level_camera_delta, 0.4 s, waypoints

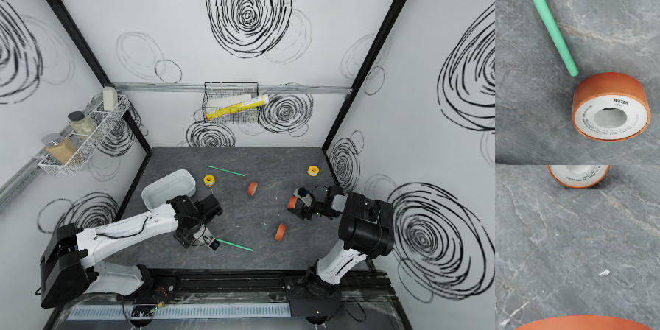R 225 740 382, -77 50 40, 46 -1 89, 71. L -198 688 241, -18 96 21, -59 6 -81, 89. Camera 802, 1 77 64, 100 -1 0

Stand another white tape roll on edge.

R493513500507501514458 L459527494501502515501
